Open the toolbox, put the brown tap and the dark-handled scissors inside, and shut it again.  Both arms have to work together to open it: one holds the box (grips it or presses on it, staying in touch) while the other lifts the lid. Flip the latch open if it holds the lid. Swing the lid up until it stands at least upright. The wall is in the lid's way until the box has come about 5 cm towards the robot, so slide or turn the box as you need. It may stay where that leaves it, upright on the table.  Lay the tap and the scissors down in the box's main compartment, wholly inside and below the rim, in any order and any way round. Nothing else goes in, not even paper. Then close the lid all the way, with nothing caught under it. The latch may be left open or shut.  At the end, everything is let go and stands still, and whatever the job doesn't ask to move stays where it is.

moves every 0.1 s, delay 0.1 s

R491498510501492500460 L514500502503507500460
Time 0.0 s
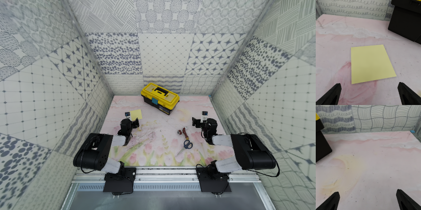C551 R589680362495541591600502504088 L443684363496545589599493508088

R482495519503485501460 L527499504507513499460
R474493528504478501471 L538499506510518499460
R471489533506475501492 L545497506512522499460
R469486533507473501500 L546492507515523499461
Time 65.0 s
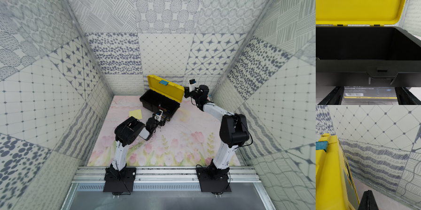C551 R554633408447515584584498554000 L513681373555515582583500445079

R452510447487494492500
R456519449486495492500
R462531452484497492500
R468538455483499491500
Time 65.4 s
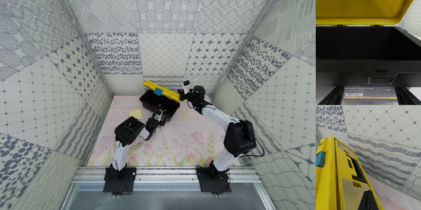C551 R541631396447524581583497555000 L513681373555515582583500445079

R475542459483501491500
R482543463484502491500
R489541469485503492500
R495536474487503493500
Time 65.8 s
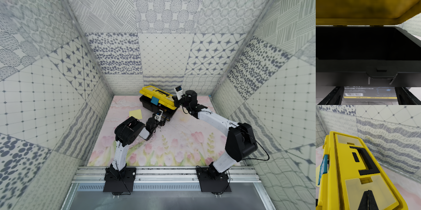C551 R531641386449538577583497556000 L513681373555515582583500445079

R497528477489503495500
R499520482492502497500
R499518484493501497500
R500517485493501497500
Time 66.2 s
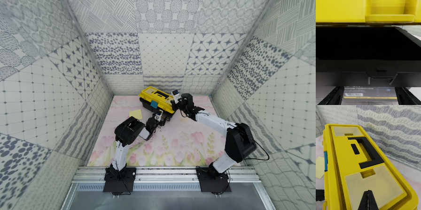C551 R528647382452546575584498554000 L513681373555515582583500445079

R501518486493501497500
R501520486493501497500
R501521486493501497500
R501522486493501496500
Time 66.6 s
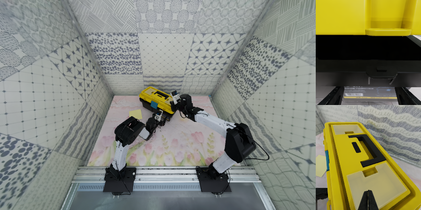C551 R527649381454548575584498554000 L513681373555515582583500445079

R501522487493501496500
R502521488493500497500
R503521489493500497500
R504520490494500497500
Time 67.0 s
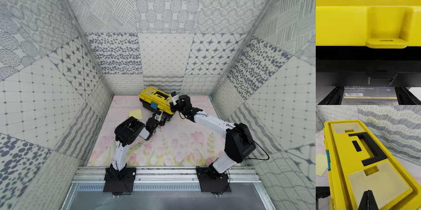C551 R526650380455549574585498553000 L513681373555515582583500445079

R504520490494500497500
R504520490494500497500
R504519490494500497500
R503516491495500498500
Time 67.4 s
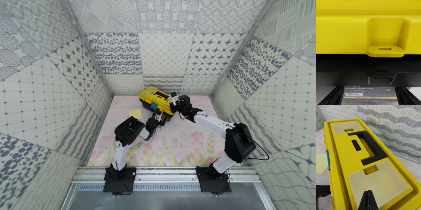C551 R527653378455552573585498553000 L513681373555515582583500445079

R502509494496500498500
R501503497
R501503497
R501503497
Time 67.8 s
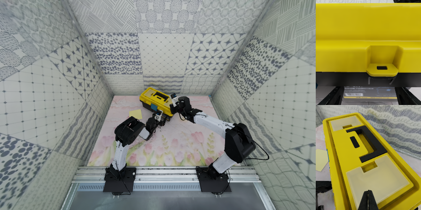C551 R527654378456553572585499553000 L513681373555515582583500445079

R501503497
R501503497
R501503498
R501503498
R501503498
R501503499
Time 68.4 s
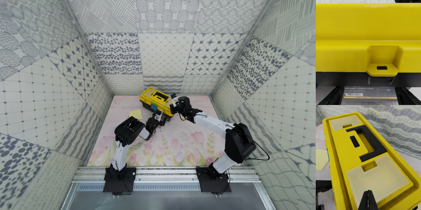C551 R527654377456554572585499553000 L513681373555515582583500445079

R501503499
R500503500
R500502500
R500502500
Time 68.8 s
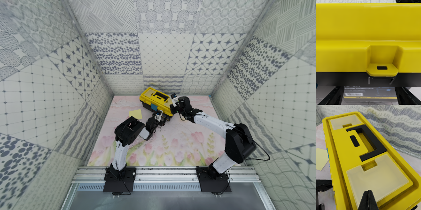C551 R527654377456554572585499553000 L513681373555515582583500445079

R500502500
R500502500
R500502500
R500502500
R507490495500500500540 L492499489
R514477490500500500540 L484499478
R519466485500500500540 L476499468
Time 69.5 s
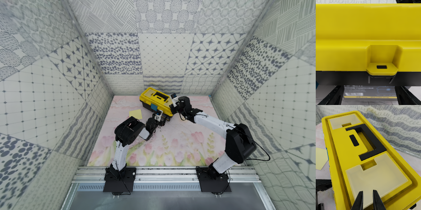C551 R528654376457556571585499552027 L512682372555515582583500445079

R524460480502499502540 L472488470
R527456479506499503534 L470476477504499497500
R527454480509500504515 L469472483505499497500
R519459487510499505500 L475478489504500497500
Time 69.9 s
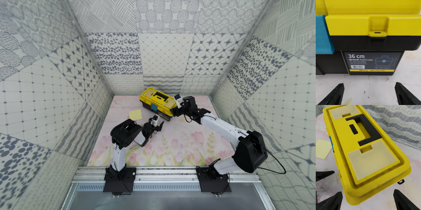C551 R536650367459562567585500552080 L504683362554518582583500445079

R514464491510499505500 L477483492503500498500
R512469494510499504500 L480486492
R512470494510499504500 L480488491
R511466496511499505500 L482487492
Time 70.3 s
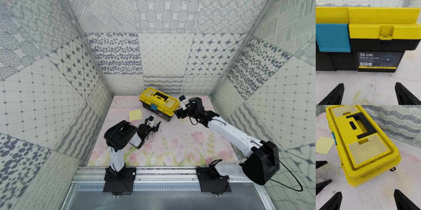C551 R541647361459563566585501552080 L497680359553516583584499446079

R509465499512499505500 L486488493
R506467501512499505500 L488490493
R504469503512499505500 L489492494
R504470503511499505500 L489493495
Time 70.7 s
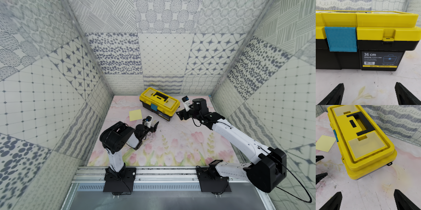C551 R545645357459563566585501553080 L493678358554515583584498446079

R505469504512500505500 L489493495
R505468504512500505500 L489492494
R503469505512500505500 L491493495
R501470507512499505500 L493495496
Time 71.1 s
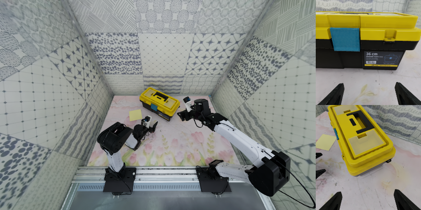C551 R547644355459563565585501553080 L491677357554515583584498446079

R500472509512499504500 L495496497
R500472510512499504500 L495497497
R499472510512500505500 L495497497
R499471511513500505500 L495497497
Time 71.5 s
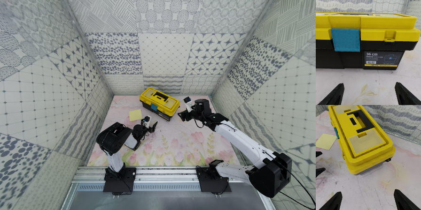C551 R547644354458564565585501553080 L491677357554515583584498445079

R498472511512500505500 L496496498
R497476511511500504500 L498498499
R497483509508500503500
R497488507506500502500 L500503499
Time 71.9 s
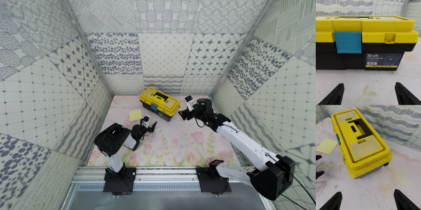C551 R547640356457558569585500553080 L490675356554513583584499445079

R498491505504500502500 L500503499
R499494503 L500502499
R499497502 L500502500
hold
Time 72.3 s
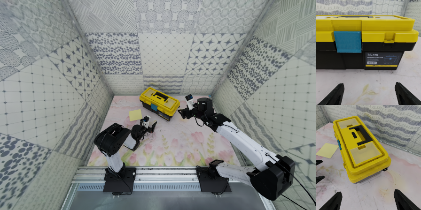C551 R547637357456555571585499553080 L490675356555514583584499445079

hold
hold
hold
hold
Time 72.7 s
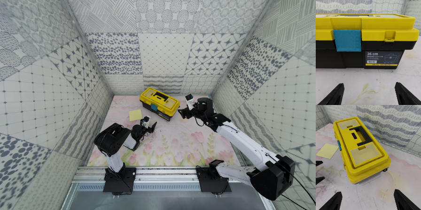C551 R547637357456554571585499553080 L489676356555515583583499445079

hold
hold
hold
hold
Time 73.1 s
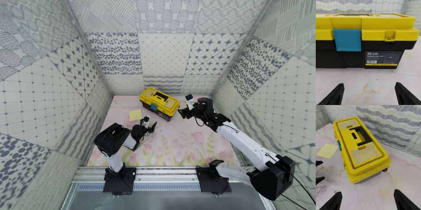C551 R547637357456554571585499553080 L489676356555515582583499445079

hold
hold
hold
hold
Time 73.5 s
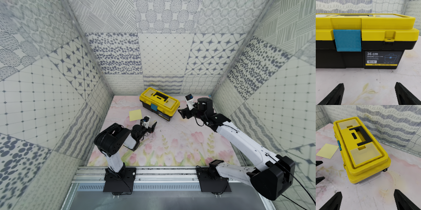C551 R547637357456554571585499553080 L489676356555515583583499445079

hold
hold
hold
hold
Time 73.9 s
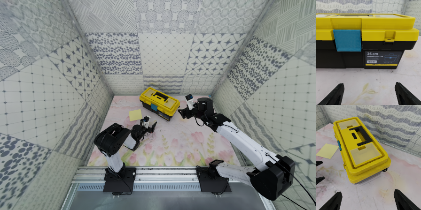C551 R547637357456554571585499553080 L489676356555515583583499445079

done
